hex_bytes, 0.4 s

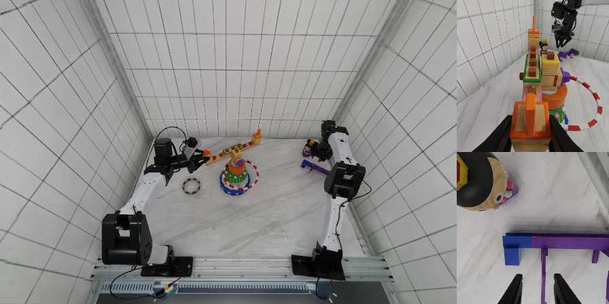R 487 793 630, 8 98 18, 81 4 -58, 30. L -95 617 502, 85 26 47, 47 3 -88, 31. Camera 893, 0 76 65, 100 0 0

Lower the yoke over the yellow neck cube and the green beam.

7FD8089037EB7E380DAE6800800800800800800FFF
